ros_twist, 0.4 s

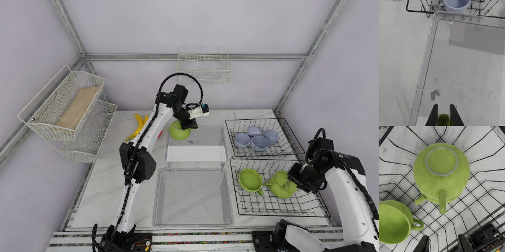R 182 -374 154, 13 -8 -99, -71 -70 -4, 33. L 458 18 190, 14 -56 -82, -98 -17 -5, 11. Camera -55 59 796, 64 -1 -76, -1 -100 1

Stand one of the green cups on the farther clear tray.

right_twist: {linear: {x: 0.000, y: -0.002, z: 0.000}, angular: {x: 0.00, y: 0.00, z: 0.00}}
right_gripper: {position: 0.033}
left_twist: {linear: {x: -0.007, y: -0.006, z: -0.032}, angular: {x: 0.03, y: -0.04, z: -0.01}}
left_gripper: {position: 0.000}
